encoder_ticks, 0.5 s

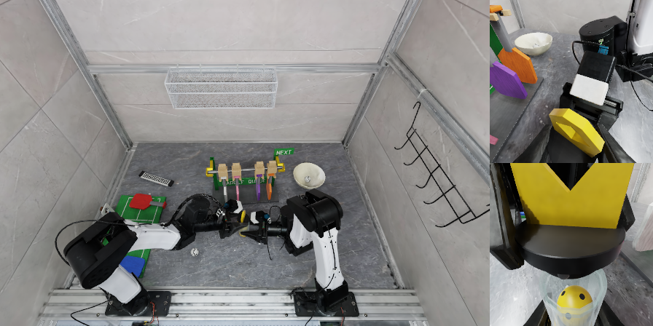R joints 23 123 22 84 -59 -15, 251 -41 40, 11 98 -16, 99 -11 1, 41. L joints -43 93 32 37 28 12, 250 -33 119, 27 -90 -34, -96 -29 0, 44. Camera -128 -44 890, 64 0 -77, 0 -100 0
2314,3452,2301,3000,1375,1873,41,1564,3102,2410,2470,2368,2185,44

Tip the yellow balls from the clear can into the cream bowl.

2311,3452,2306,3000,1367,1873,0,1568,3093,2406,2460,2372,2188,0
